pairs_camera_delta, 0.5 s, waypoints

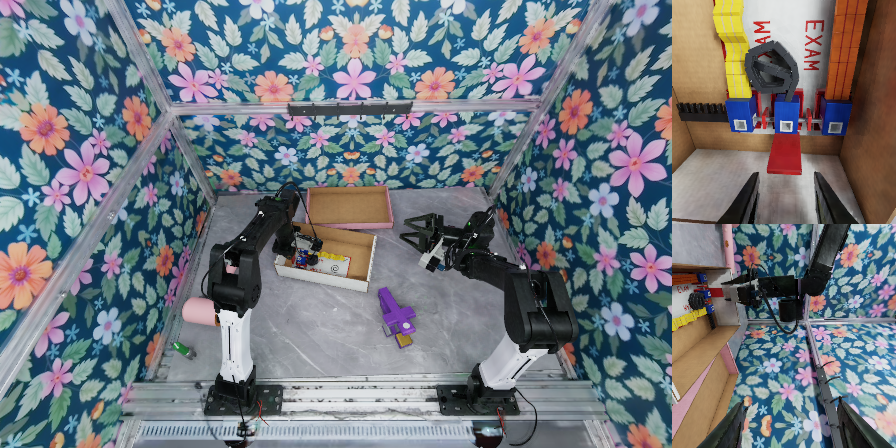R 199 18 832, -98 -16 14, -1 -60 -80, 67. L -151 92 989, 4 57 82, -21 81 -55, 39. Camera 910, -2 -61 -79

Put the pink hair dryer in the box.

R: position x=+0 y=+0 z=+0 rotation rx=+0.1 ry=+0.1 rz=+0.0 grip=+1 | L: position x=-42 y=-8 z=-50 rotation rx=+2.1 ry=-6.4 rz=-13.7 grip=+9
